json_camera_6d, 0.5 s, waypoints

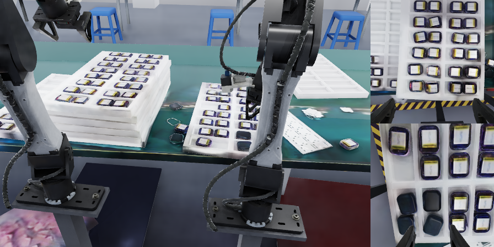R 188 -33 822, -25 79 56, 20 -52 83, 43. L -304 -231 748, 7 48 88, 99 8 -13, 93. Camera 523, 0 -83 -56
{"right": {"position": [0.188, -0.033, 0.822], "rotation": [-0.946, -0.323, 0.028, 0.203, -0.525, 0.827], "gripper": 0.043}, "left": {"position": [-0.304, -0.231, 0.748], "rotation": [0.129, -0.876, 0.464, 0.989, 0.079, -0.127], "gripper": 0.093}}

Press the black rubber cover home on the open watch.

{"done": true}
